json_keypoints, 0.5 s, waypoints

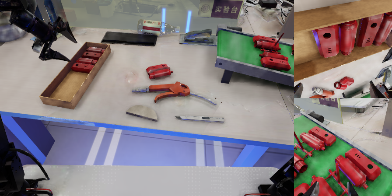R 396 -597 155, 80 48 -36, 48 -87 -9, 33. L 460 285 101, 24 -52 -82, 90 -20 38, 77. Camera -143 -15 491, 69 3 -73, 2 -100 -2
{"right": {"points": [299.8, -654.2, 197.5, 383.3, -573.7, 157.0, 408.7, -619.6, 152.4]}, "left": {"points": [432.0, 347.3, 199.2, 503.8, 275.3, 119.1, 416.6, 294.7, 82.0]}}

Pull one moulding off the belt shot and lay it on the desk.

{"right": {"points": [334.6, -632.7, 151.1, 416.9, -552.5, 108.0, 441.9, -597.5, 102.9]}, "left": {"points": [431.9, 347.3, 199.1, 503.7, 275.3, 119.0, 416.6, 294.7, 81.9]}}
